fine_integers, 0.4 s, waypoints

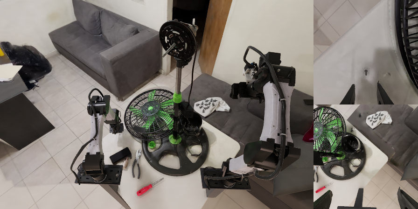R 275 -351 632, 47 2 -88, 2 -100 -1, 92. L 406 348 49, 18 3 -98, 18 -98 0, 29. Camera -247 -6 1200, 63 5 -78, 4 -100 -3
27487,-35134,63158,-30309,-205,-7606,9180,40623,34824,4911,-31016,-2783,-2865,2891

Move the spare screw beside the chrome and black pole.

27491,-35132,63165,-30307,-205,-7611,9180,41062,34973,1427,-30998,-2803,-2887,2835
